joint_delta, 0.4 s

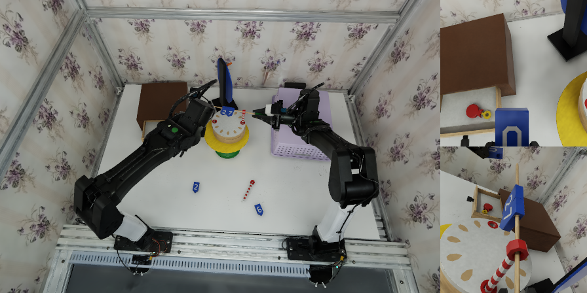R joints 8 109 71 14 -70 -48, 423 -79 224, 18 98 -13, 89 -10 45, 11. L joints -36 85 78 -41 -36 -17, 371 153 256, 78 15 -60, 2 -97 -22, 21. Camera -140 16 950, 50 3 -86, 5 -100 -1

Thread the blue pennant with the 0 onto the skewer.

R500500500500500500489 L487563572512480528493
